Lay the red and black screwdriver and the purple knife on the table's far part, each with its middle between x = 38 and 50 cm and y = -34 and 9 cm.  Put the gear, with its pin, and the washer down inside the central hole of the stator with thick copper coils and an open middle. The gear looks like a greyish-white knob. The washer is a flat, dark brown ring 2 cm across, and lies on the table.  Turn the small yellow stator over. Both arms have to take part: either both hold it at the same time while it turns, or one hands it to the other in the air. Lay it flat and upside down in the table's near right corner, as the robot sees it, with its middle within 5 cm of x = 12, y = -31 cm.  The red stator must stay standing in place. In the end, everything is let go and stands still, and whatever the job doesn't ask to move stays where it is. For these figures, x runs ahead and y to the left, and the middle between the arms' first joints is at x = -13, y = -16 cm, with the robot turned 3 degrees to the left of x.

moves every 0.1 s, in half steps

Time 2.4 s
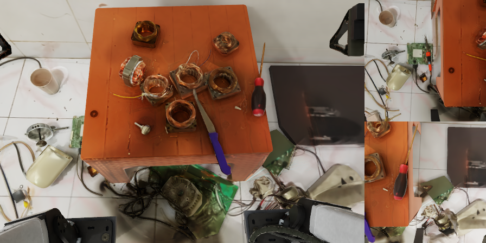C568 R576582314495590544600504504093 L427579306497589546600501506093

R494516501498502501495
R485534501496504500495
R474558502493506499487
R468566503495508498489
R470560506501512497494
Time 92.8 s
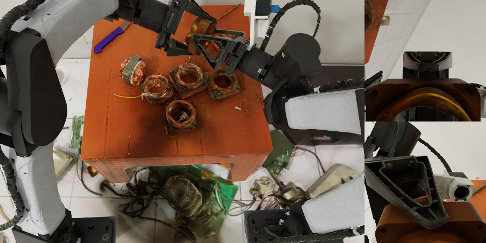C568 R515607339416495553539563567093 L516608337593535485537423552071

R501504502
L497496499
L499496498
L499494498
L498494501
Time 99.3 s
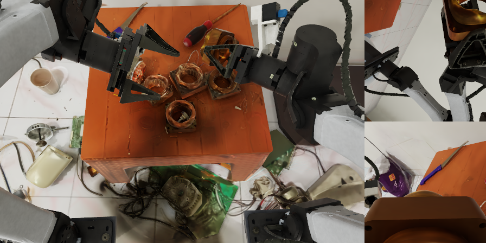C568 R522611331424527559558568544071 L497602308592535485538422549092

R522554473459514472490 L478510412
R524550468457514468490 L485510440
R527552460454516467490 L492510466495500498500
R530558453450516463490 L497512486493500499500
R534562447447518462490 L499514489490500498500
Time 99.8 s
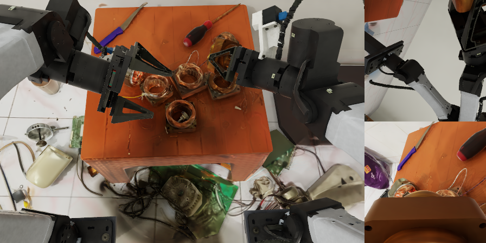C568 R526615327436550558572564524071 L494602300592535486538420548092

R536564446444518461490 L500510491490500498500
R538564443444518461490 L500510491492500497500
R541562439444518459490 L501508493493500499500
R542562436442520460490 L502504495495500498500
R544564435440520461490
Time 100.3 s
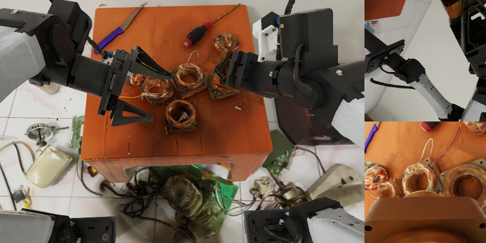C568 R531619321453573550585552503071 L494603299592535486538422549092

R545570433437522460490
R547570429436522458490
R548566427436522458490
R549562424438522457490
R553560422437522455490
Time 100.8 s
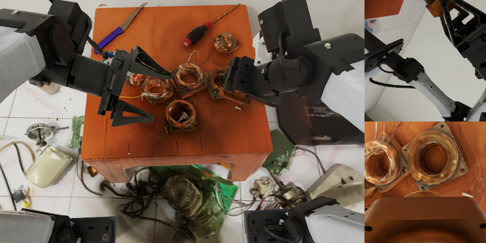C568 R535625315473591532592534482071 L494603299593534485537421549092

R553558419440520456490
R552554420442518460490
R550548421448516463490
R544540428455512469490
R538536434461508472490
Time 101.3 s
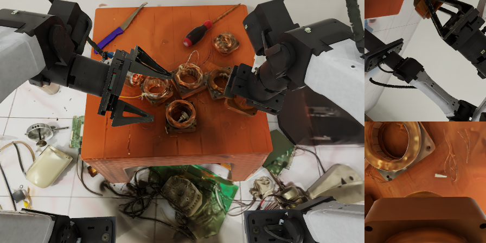C568 R539629311486597517593519470071 L494603299593534485537422550092

R535536440465506475490
R532538444466506477490
R530538444466506477490
R532540444466504477490
R531536442468504476490
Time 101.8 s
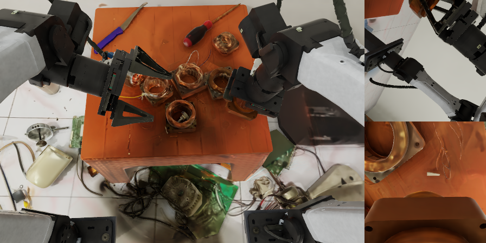C568 R540633310490599512593514466071 L494603299593534485537422550092

R529530443470502477490
R529526443471502479490
R530526444472502480490
R532526444472502480490
R532524444472502480490
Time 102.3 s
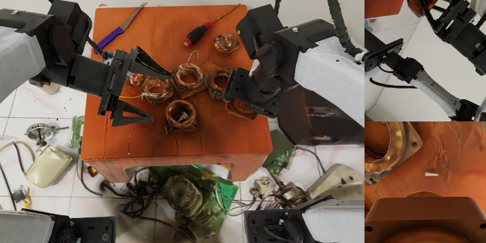C568 R540634309492599511593511465071 L494603299593534485537422550092

R530522444472500480490
R528518448474500484490
R522512455478500488490
R518508464485500492490
R512504474488500495490
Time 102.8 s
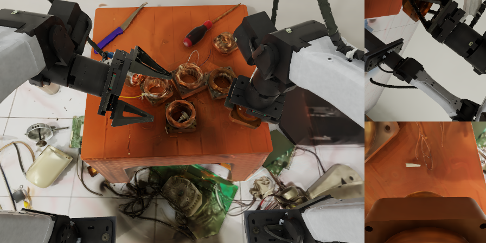C568 R543635306498600504593503464071 L494603299593534485537422550092

R508504480492500497490
R504500489
R500500496
hold
hold
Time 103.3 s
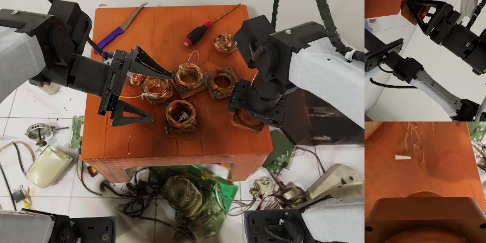C568 R544636303500600500593500464071 L494603299593534485537422550092

hold
R499516503
R497532504
R496544506
R495544512
R492540515
